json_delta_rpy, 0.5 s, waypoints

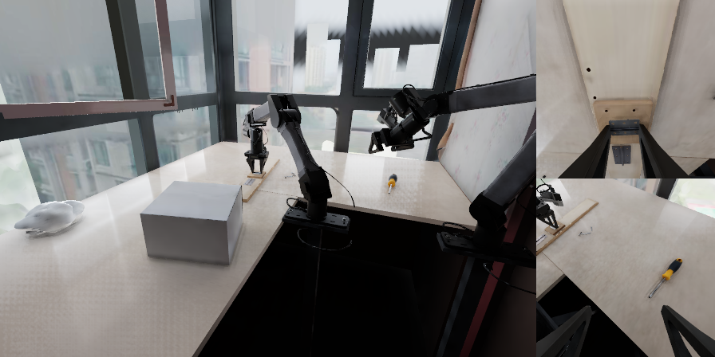R 230 49 206, 59 43 -68, 59 -81 0, 92. L 307 565 37, -2 -2 -100, 9 -100 2, 38. Camera -777 114 446, 88 32 -36, 35 -94 0

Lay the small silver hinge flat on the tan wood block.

{"right": {"position": {"x": 0.0, "y": 0.1, "z": 0.1}}, "left": {"position": {"x": -0.5, "y": 0.9, "z": 11.1}, "rotation": {"roll": 0.4, "pitch": -0.7, "yaw": 0.1}, "grip": 0.30}}
